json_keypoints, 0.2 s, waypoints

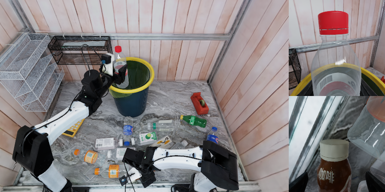R 88 -44 33, 5 16 -99, 86 49 13, 91. L 482 48 387, 87 -49 11, -49 -87 -1, 61. Camera -119 -50 874, 64 -2 -77, -2 -100 1
{"right": {"points": [81.3, -63.7, 151.0, 39.8, -71.8, 25.7, 135.2, -17.1, 39.6]}, "left": {"points": [378.4, 106.6, 373.7, 462.7, 13.1, 387.0, 502.0, 83.4, 387.7]}}

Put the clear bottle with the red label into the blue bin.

{"right": {"points": [81.2, -67.4, 144.1, 55.7, -66.5, 21.6, 117.1, -32.0, 29.6]}, "left": {"points": [378.3, 106.6, 363.0, 455.4, 0.0, 374.8, 509.4, 96.4, 375.6]}}
